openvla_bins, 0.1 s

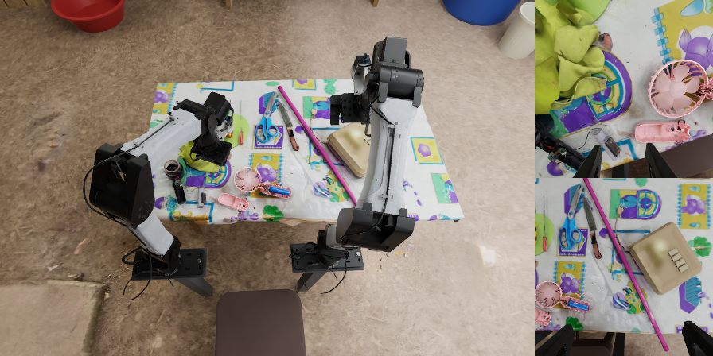R 212 -156 725, -3 -1 100, 100 -2 3, 94. L -153 -53 898, 4 38 93, 92 34 -18, 40. Camera 885, 1 -47 -88

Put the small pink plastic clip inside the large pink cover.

128 128 128 128 128 128 255 150 130 130 126 132 137 88
